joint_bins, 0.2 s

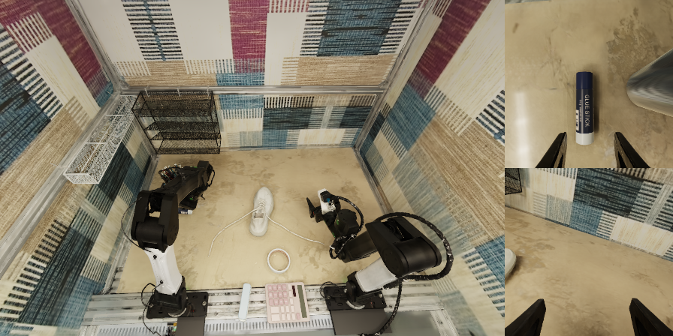R joints 11 90 7 75 -3 -13, 344 -233 123, 96 22 -15, 25 -94 22, 77. L joints -11 110 79 -58 -34 -94, 364 330 83, 10 55 -83, 99 -13 4, 43. Camera -116 47 879, 64 -2 -77, -4 -100 -1

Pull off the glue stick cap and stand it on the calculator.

128 127 129 126 128 128 219 133 136 121 140 127 133 120
